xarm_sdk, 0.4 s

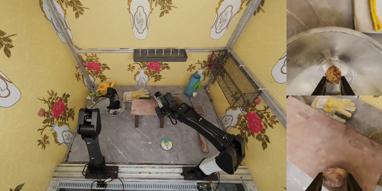R 336 -60 218, 55 31 -78, 49 -87 0, 36. L 471 285 44, 37 -2 -93, -1 -100 1, 21. Camera -95 25 890, 63 3 -77, 1 -100 -2
right.set_servo_cartesian([336.1, -60.1, 217.9, 180.0, -39.1, 29.3])
right.set_gripper_position(347)
left.set_servo_cartesian([470.6, 285.3, 44.0, 179.3, -21.6, -0.3])
left.set_gripper_position(201)

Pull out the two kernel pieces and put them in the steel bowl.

right.set_servo_cartesian([336.1, -60.1, 217.9, 179.9, -39.0, 29.4])
right.set_gripper_position(291)
left.set_servo_cartesian([463.5, 287.4, 31.8, 179.3, -19.6, 0.2])
left.set_gripper_position(151)
